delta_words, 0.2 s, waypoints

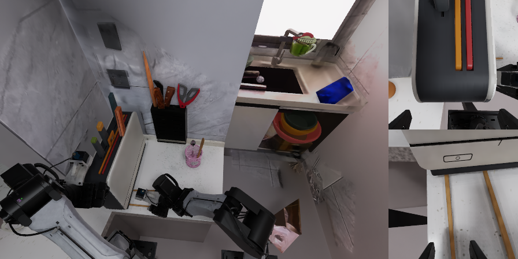R -158 809 239, -67 74 10, 16 1 99, 38. L -305 578 214, 3 87 50, 100 0 -6, 95. Camera 851, 2 78 62, 100 -3 0

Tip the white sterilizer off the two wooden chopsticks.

R left 22 down 5 tipaway 1 ccw 3 tipleft 3 L right 0
